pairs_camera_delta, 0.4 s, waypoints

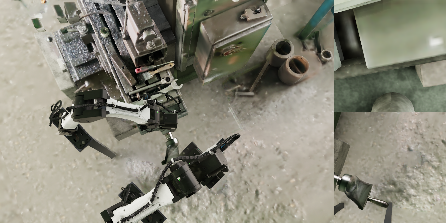R 124 161 976, 32 -9 94, 70 69 -17, 94. L -73 35 1333, -8 -1 100, 97 -21 7, 32. Camera 1290, 0 -26 -97

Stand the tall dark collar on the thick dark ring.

R: position x=+0 y=+0 z=+0 | L: grip=-9
